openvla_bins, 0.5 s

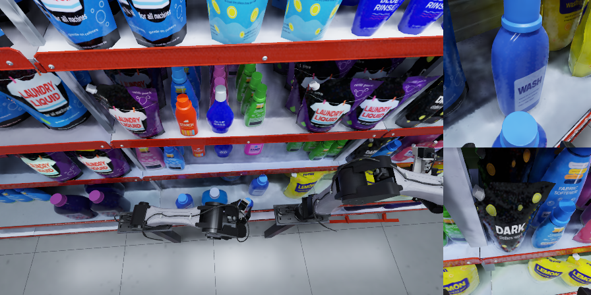R 603 65 771, 10 -46 88, 100 3 -10, 92. L 110 279 1096, 54 -50 68, 81 52 -26, 59. Camera 941, 0 -46 -89

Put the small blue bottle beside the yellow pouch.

128 128 128 128 128 128 255 141 121 142 131 134 136 166
